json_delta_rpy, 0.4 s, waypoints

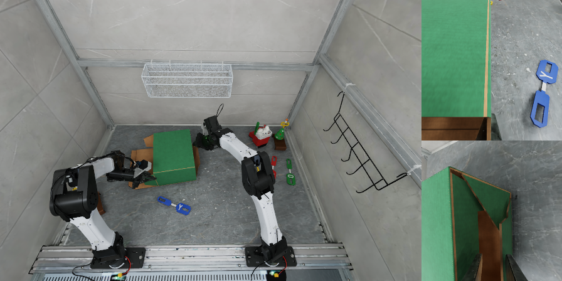R 498 10 109, 34 59 -73, 11 -80 -59, 24. L 313 207 83, 12 -87 -48, -99 -15 2, 2. Camera -124 -42 876, 65 -2 -76, -1 -100 2

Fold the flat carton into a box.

{"right": {"position": {"x": 6.2, "y": -23.9, "z": 45.0}, "rotation": {"roll": 0.6, "pitch": -4.3, "yaw": -0.9}}, "left": {"position": {"x": 0.2, "y": 0.3, "z": -9.5}, "rotation": {"roll": 2.6, "pitch": 0.5, "yaw": -0.7}, "grip": 0.00}}
